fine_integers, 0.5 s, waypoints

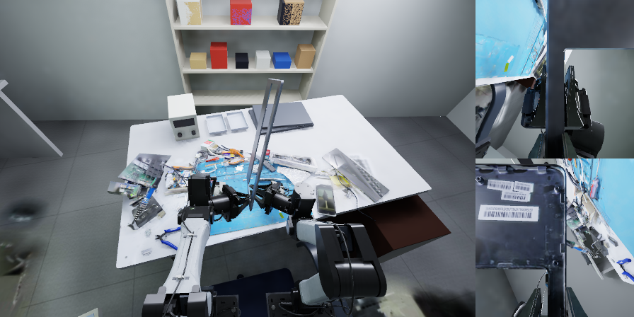R 340 -14 152, 52 85 -10, -46 18 -87, 22. L 288 5 181, 36 -85 -38, 47 -19 86, 16. Camera -42 64 806, 63 -4 -78, -4 -100 2
34047,-1378,15222,-14378,8480,-310,2249,28842,510,18132,18186,7368,161,1605

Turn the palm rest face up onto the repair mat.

34239,-1586,15422,-14275,8583,-234,4414,29050,702,18332,18293,7340,289,0
